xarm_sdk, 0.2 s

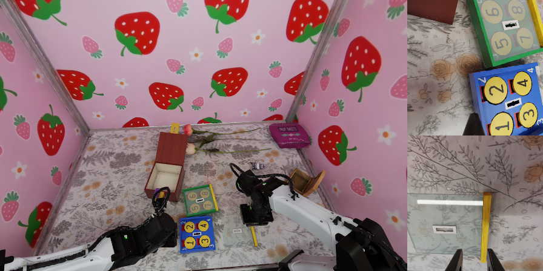R 173 -213 60, 0 4 -100, 1 -100 -4, 27. L 166 71 65, 47 -37 -80, -16 -93 33, 0. Camera -75 -23 810, 68 -5 -73, -7 -100 0
right.set_servo_cartesian([172.6, -213.4, 60.0, -177.7, 0.3, 0.4])
right.set_gripper_position(247)
left.set_servo_cartesian([166.2, 71.3, 65.1, 157.5, -29.4, 2.0])
left.set_gripper_position(0)

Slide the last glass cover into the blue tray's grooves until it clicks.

right.set_servo_cartesian([167.8, -221.2, 52.2, -179.1, 0.3, 0.3])
right.set_gripper_position(239)
left.set_servo_cartesian([155.3, 73.3, 57.8, 157.7, -29.2, 1.0])
